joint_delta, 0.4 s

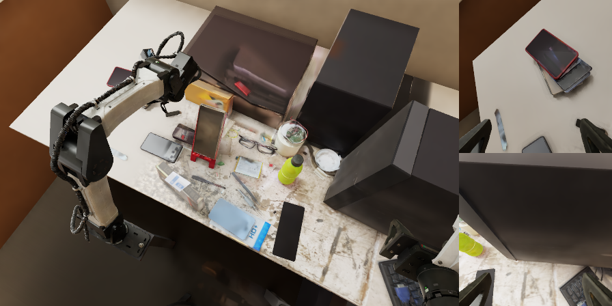R joints -18 51 64 -48 -14 -11, 273 -355 305, 83 -1 -56, 0 -100 1, 94. L joints -4 114 95 -64 -54 -49, 410 415 176, 14 80 -58, 79 -45 -42, 93. Camera 84 -32 794, 36 17 -92, 42 -91 0

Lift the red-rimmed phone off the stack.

L578635629497470281501
